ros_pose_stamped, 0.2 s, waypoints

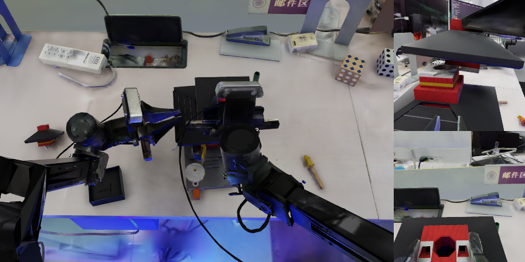R 404 -57 271, 98 8 -18, 7 -99 -8, 39. L 405 49 197, 23 -97 12, -97 -23 -1, 18. Camera 0 -2 862, 48 1 -88, -1 -100 -1
right_pose: {position: {x: 0.4039, y: -0.0571, z: 0.2709}, orientation: {x: -0.769, y: 0.001, z: -0.637, w: 0.053}}
right_gripper: {position: 0.0389}
left_pose: {position: {x: 0.4049, y: 0.0490, z: 0.1973}, orientation: {x: 0.518, y: -0.413, z: 0.591, w: 0.461}}
left_gripper: {position: 0.0177}

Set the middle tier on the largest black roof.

right_pose: {position: {x: 0.4061, y: -0.0533, z: 0.2702}, orientation: {x: -0.778, y: -0.009, z: -0.627, w: 0.040}}
right_gripper: {position: 0.0273}
left_pose: {position: {x: 0.4051, y: 0.0491, z: 0.1976}, orientation: {x: 0.518, y: -0.413, z: 0.590, w: 0.461}}
left_gripper: {position: 0.0173}
